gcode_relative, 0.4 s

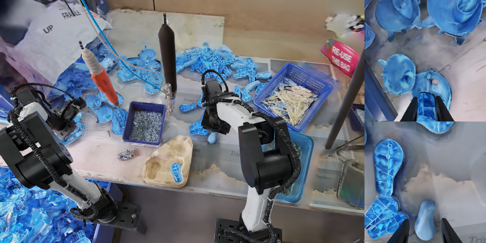R 361 -91 40, 21 -3 -98, -16 -99 0, 41. L 273 450 65, 39 0 -92, -52 -82 -22, 24. Camera -78 -44 851, 48 9 -87, 16 -99 -2

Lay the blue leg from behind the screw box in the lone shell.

T1 G91 G1 X-4.5 Y0.0 Z-8.2 A-0.1 B0.0 C0.1 S41.9
T2 G91 G1 X-0.9 Y1.2 Z-11.1 A-0.3 B0.3 C-0.1 S13.7
